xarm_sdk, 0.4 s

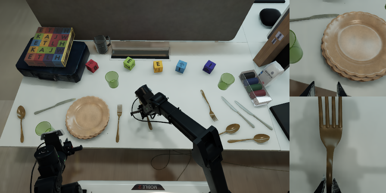R 394 18 59, 27 17 -95, 33 -94 -8, 6. L 206 356 154, 76 21 -61, 26 -96 0, 24. Camera -2 4 958, 47 2 -88, 3 -100 -1
right.set_servo_cartesian([394.0, 18.0, 59.4, -175.3, -18.1, 18.1])
right.set_gripper_position(57)
left.set_servo_cartesian([205.8, 356.3, 154.0, -179.8, -52.5, 15.1])
left.set_gripper_position(230)

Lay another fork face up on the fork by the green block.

right.set_servo_cartesian([346.9, 116.9, 48.2, -174.2, -20.0, -1.3])
right.set_gripper_position(0)
left.set_servo_cartesian([205.7, 356.3, 154.1, -179.8, -52.5, 15.1])
